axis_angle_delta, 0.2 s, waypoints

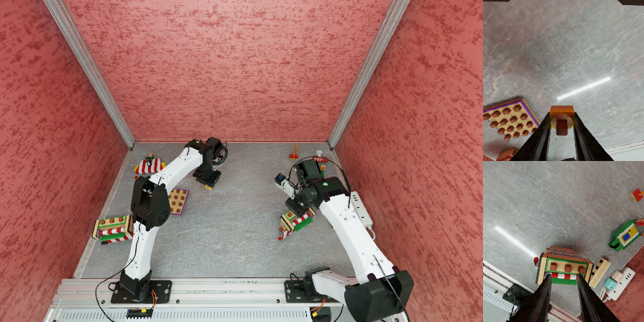R 249 -239 192, 33 10 -94, 68 -71 16, 37. L 396 91 95, 5 -2 -100, -43 -90 0, 30. Camera -122 -36 893, 63 -1 -77, -1 -100 1

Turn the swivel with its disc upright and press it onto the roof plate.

right position: 0.0 0.0 0.0; rotation: -0.32 0.46 0.83 0.1
left position: -1.9 3.4 2.3; rotation: -0.12 -0.22 0.97 5.3; gripper: 1.8
